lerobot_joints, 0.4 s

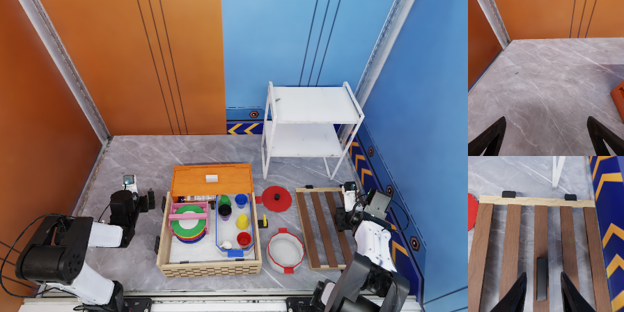R joints -33 70 37 -22 -16 -30, 276 -429 99, 61 -7 -79, 0 -100 8, 40. L joints -3 92 21 45 -11 0, 383 320 82, 90 16 -41, 13 -99 -9, 97. Camera -140 -52 891, 65 0 -76, -1 -100 -1
{"right_j1.pos": -32.9, "right_j2.pos": 69.8, "right_j3.pos": 36.6, "right_j4.pos": -22.5, "right_j5.pos": -16.4, "right_j6.pos": -29.6, "right_grip.pos": 41, "left_j1.pos": -2.9, "left_j2.pos": 91.5, "left_j3.pos": 21.1, "left_j4.pos": 45.3, "left_j5.pos": -11.2, "left_j6.pos": 0.5, "left_grip.pos": 100}

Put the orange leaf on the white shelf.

{"right_j1.pos": -24.5, "right_j2.pos": 66.4, "right_j3.pos": 37.5, "right_j4.pos": -25.8, "right_j5.pos": -22.2, "right_j6.pos": -29.5, "right_grip.pos": 41, "left_j1.pos": -2.9, "left_j2.pos": 91.5, "left_j3.pos": 21.1, "left_j4.pos": 45.3, "left_j5.pos": -11.2, "left_j6.pos": 0.5, "left_grip.pos": 100}
